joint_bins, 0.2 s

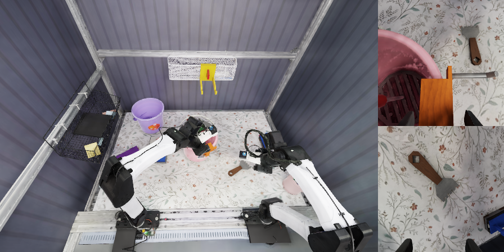R joints 10 56 57 -70 -1 -67, 201 -267 187, 35 9 -93, 91 -26 32, 51. L joints -45 92 79 -37 14 16, 283 -27 216, 27 -61 -75, -91 -41 0, 49. Camera -141 71 878, 64 -2 -76, -2 -100 1

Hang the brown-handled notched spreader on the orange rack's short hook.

139 143 129 129 134 113 139 128 128 128 128 128 128 137
